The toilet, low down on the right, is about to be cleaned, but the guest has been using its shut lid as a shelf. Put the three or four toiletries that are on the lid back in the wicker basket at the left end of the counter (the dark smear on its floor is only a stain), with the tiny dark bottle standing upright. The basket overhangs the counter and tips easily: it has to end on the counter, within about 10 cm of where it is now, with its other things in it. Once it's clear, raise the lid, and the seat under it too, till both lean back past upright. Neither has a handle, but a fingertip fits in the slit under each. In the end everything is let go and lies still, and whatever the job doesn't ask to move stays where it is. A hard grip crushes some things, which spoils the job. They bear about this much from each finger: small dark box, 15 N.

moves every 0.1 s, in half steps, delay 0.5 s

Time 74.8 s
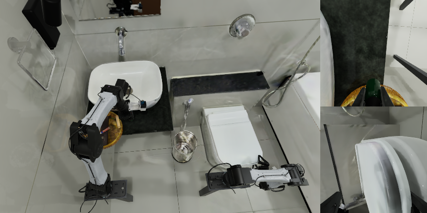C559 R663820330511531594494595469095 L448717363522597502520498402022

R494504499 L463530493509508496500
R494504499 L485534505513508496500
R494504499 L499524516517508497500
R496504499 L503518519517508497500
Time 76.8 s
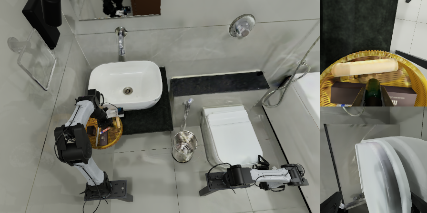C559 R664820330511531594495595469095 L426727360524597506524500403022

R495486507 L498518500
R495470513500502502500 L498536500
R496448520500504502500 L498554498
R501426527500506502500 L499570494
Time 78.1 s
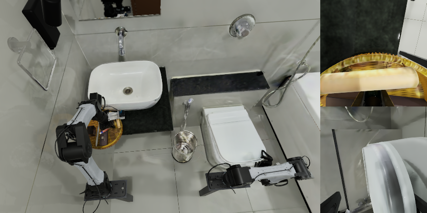C559 R663798337518534592493594467095 L426737361524597509524503403022

R513392551505512495500 L503530486490500498524
R512390557507510493500 L503528486492500499515
R511390561507512493500 L502518488
R512392565508512491500 L501506494
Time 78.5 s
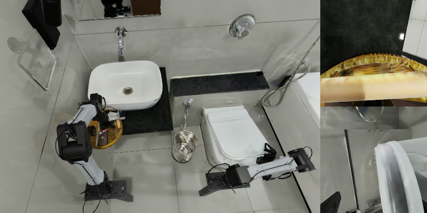C559 R663782343521532593491595469095 L426738362524597510524504403026

R512394567506514491500
R511400571505514493500 L500482502
R511406573505516495500 L500464500
R510418577502520498500 L500440500
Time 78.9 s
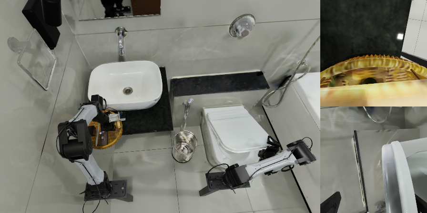C559 R662770350522530593490595471095 L426742360525597506524500403045

R510428577500522502500 L500418502
R510438577497524504500 L496400501
R512446579495524505500 L495388495
R511454583497522506500 L486380487
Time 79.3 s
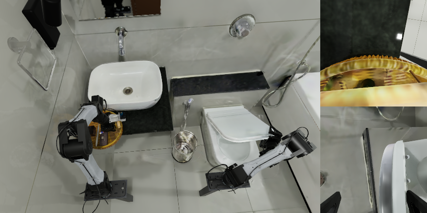C559 R661754361522526594492596475095 L426741360525597506524500403045

R513458586497522506500 L480376478500498500500
R513466586497524504500 L472374462498484498500
R515472582495526503500 L469376447499468494500
R517478583493526503500 L469386435502450490500
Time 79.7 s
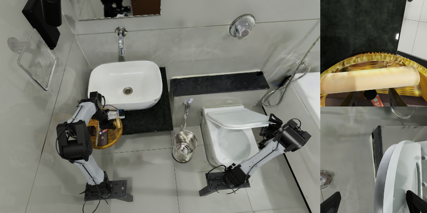C559 R659740377525524594493597477095 L425730362525597507525501403045

R518482581493526503500 L472396432504434489500
R518490581493528503500 L477412437505430487500
R520496579493528503500 L485430438503430484500
R518504581495526503500 L489452449501438486500
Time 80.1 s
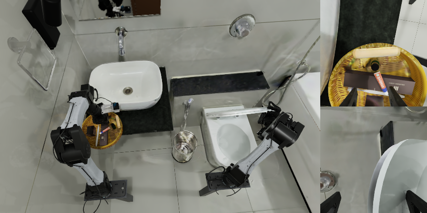C559 R657732393526522594493598479095 L420714359525596511533502406045

R518514581495522503500 L493462460500448488500
R517532574493522505500 L498474475499466492500
R518548568489522506500 L503482486499478494500
R517554562489522506500 L504488491501488496500
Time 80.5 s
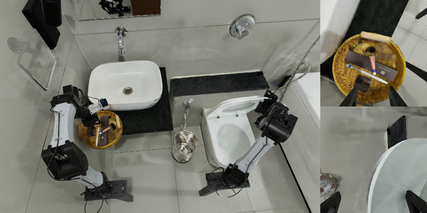C559 R655726406528521594493598480095 L415701352524594523559504419045

R518556558489522506500 L504488491500492498500
R519558550491522506500 L504488491500494498500
R524562547491524506500 L503488493
R527566542489524506500 L503488493
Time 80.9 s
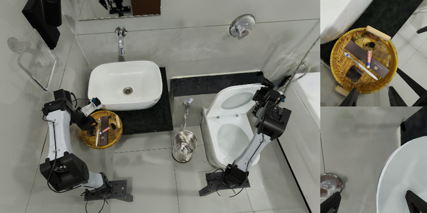C559 R652718424527515595496599486095 L413698348524593527574501432045

R528570538489524504500 L501490496
R530572534487526506500 L500494498
R533576531487526506500
R536582527485528505500
